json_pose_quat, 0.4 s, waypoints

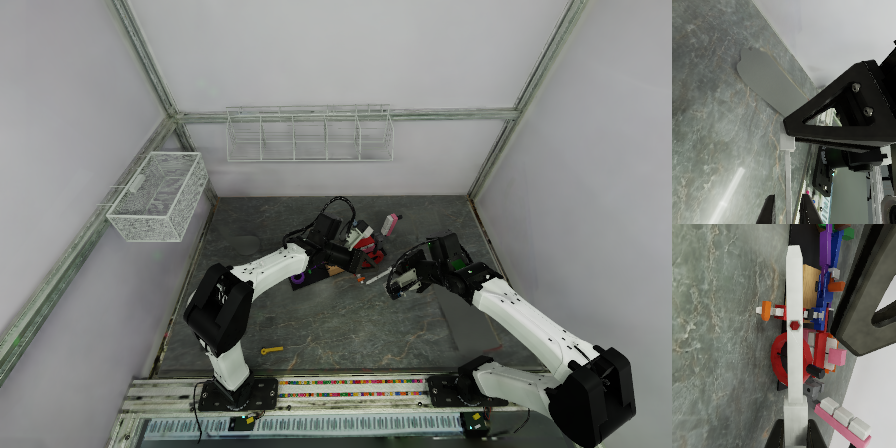R 285 -132 182, 48 52 -70, 62 37 70, 12. L 284 -60 193, -7 -90 -44, -62 -30 72, 15. Camera -114 58 871, 64 -2 -77, -2 -100 1
{"right": {"position": [0.285, -0.132, 0.182], "rotation": [0.103, 0.423, 0.820, 0.371], "gripper": 0.012}, "left": {"position": [0.284, -0.060, 0.193], "rotation": [0.511, 0.793, -0.298, 0.145], "gripper": 0.015}}

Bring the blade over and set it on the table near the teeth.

{"right": {"rotation": [0.104, 0.424, 0.820, 0.370], "gripper": 0.001}, "left": {"position": [0.282, -0.057, 0.195], "rotation": [0.512, 0.794, -0.297, 0.143]}}
